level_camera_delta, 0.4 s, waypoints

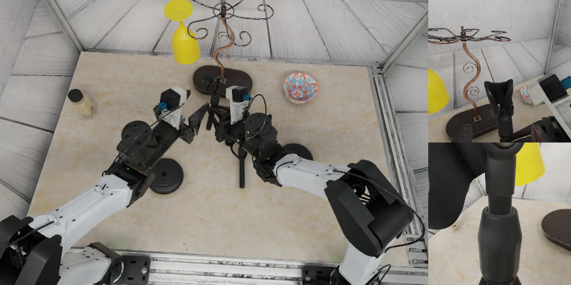R 4 660 406, -66 16 73, 73 36 58, 16. L -39 559 367, 60 -1 80, 80 0 -60, 52. Camera 829, 1 91 42, 100 -1 0

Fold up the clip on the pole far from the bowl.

R499478502509500504484 L503488499503501498499
